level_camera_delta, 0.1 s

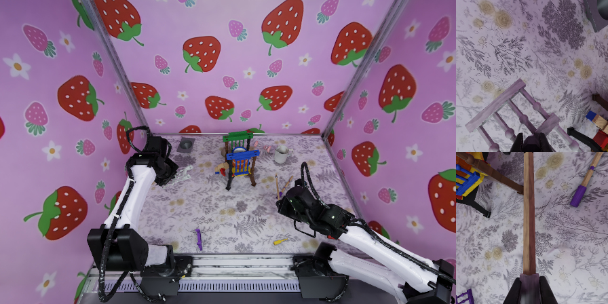R 208 717 319, -30 76 57, 86 47 -17, 15. L -253 675 433, -1 92 39, 63 -29 72, 14. Camera 882, -1 77 64, 100 1 0

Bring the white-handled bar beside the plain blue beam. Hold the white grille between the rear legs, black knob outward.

R468448503513488517485 L542478472505508485486
